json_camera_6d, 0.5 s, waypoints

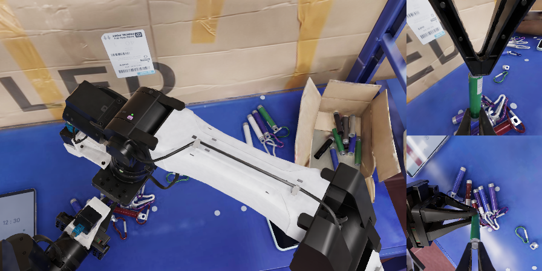R -139 87 657, -30 45 84, 47 -70 54, 9. L -168 120 709, 51 -67 55, 79 61 0, 11. Camera 748, 0 -48 -88
{"right": {"position": [-0.139, 0.087, 0.657], "rotation": [-0.830, -0.558, 0.004, 0.471, -0.697, 0.541], "gripper": 0.009}, "left": {"position": [-0.168, 0.120, 0.709], "rotation": [0.334, -0.432, -0.837, 0.793, 0.609, 0.002], "gripper": 0.011}}

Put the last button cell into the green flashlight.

{"right": {"position": [-0.141, 0.090, 0.665], "rotation": [-0.833, -0.552, 0.014, 0.472, -0.699, 0.538], "gripper": 0.002}, "left": {"position": [-0.167, 0.120, 0.709], "rotation": [0.332, -0.436, -0.837, 0.796, 0.606, 0.000], "gripper": 0.000}}
